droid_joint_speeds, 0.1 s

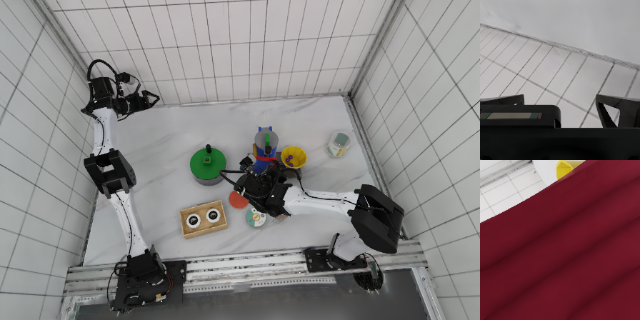R joints 58 88 50 -20 68 -7, 299 -120 162, 89 -32 -32, -11 53 -84, 21. L joints 14 146 144 -46 45 0, 625 340 176, 63 -57 -52, 29 80 -53, 95. Camera -121 13 933, 50 -2 -86, -7 -100 -2

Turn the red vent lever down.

[0.06, 0.12, -0.10, 0.31, -0.27, 0.49, 0.78, 0.00, 0.00, 0.00, 0.00, 0.00, 0.00, 0.00]
